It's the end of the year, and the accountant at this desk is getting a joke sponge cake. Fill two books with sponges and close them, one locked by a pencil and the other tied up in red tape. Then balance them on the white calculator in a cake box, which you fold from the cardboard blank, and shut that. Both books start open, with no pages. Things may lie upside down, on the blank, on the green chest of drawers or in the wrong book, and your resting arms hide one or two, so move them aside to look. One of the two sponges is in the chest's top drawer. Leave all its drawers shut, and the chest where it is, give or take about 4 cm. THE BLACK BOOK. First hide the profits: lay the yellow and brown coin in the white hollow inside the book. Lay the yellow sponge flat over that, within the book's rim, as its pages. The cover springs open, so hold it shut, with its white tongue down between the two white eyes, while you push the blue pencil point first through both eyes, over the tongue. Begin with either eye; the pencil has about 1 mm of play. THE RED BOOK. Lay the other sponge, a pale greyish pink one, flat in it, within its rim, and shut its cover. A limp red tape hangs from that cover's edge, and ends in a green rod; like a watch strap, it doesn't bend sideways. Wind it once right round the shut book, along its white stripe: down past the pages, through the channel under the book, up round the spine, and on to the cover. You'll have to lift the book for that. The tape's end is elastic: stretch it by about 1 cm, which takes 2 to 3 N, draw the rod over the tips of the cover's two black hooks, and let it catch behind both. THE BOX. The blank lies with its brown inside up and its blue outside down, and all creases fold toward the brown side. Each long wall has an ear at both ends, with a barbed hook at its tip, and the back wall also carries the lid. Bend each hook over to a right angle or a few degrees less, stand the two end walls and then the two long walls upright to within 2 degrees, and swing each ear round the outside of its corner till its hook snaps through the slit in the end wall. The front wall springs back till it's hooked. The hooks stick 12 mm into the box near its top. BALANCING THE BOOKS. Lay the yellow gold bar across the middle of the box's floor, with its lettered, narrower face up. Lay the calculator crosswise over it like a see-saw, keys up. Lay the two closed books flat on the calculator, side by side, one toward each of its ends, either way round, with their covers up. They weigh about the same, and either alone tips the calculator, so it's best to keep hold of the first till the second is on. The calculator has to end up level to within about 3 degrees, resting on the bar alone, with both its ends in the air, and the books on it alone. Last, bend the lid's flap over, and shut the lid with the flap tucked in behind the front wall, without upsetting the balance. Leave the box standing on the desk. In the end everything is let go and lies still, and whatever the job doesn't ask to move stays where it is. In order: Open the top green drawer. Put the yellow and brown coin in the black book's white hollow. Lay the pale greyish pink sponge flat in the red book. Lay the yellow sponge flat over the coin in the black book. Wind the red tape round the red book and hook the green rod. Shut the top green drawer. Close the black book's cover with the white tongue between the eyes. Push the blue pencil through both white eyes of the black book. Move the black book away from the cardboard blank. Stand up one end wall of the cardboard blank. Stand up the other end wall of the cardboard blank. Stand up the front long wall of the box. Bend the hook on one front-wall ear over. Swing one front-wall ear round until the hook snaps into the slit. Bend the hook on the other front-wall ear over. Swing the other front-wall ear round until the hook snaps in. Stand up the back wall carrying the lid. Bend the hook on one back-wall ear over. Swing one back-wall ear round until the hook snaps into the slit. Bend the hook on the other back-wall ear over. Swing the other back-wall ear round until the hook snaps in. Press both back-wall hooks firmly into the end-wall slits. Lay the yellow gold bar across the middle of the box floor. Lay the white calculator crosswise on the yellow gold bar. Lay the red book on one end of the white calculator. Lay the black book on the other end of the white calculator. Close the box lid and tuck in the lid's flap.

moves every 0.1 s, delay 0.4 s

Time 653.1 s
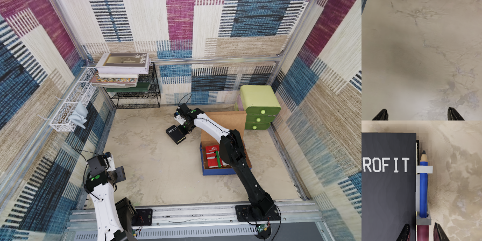C551 R500711395478595524577501563027 L413701319485589543594500534061

R496508505
R496508505
R496508505
R496508505
